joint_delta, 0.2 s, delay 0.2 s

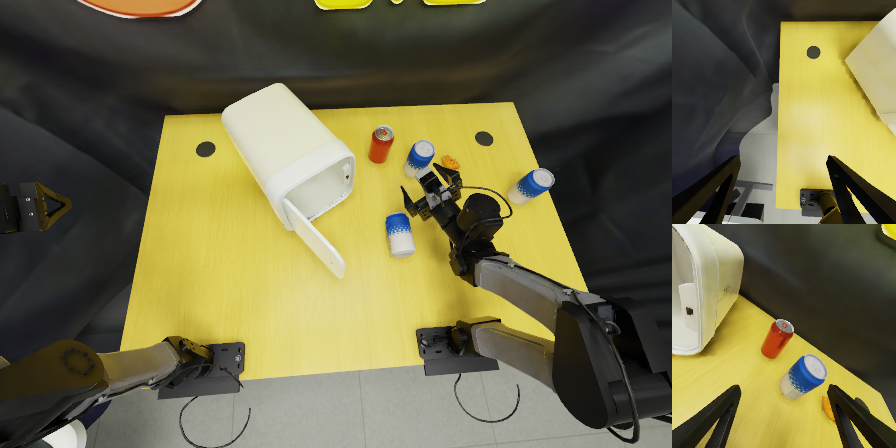R joints 4 78 22 45 -14 -31, 378 -238 147, 93 31 -21, 37 -81 45, 90. L joints 40 89 111 -89 18 36, 272 474 311, 48 2 -87, 2 -100 -2, 92. Camera 58 7 717, 35 -5 -94, -7 -100 3

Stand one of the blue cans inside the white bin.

R480567528472631790501
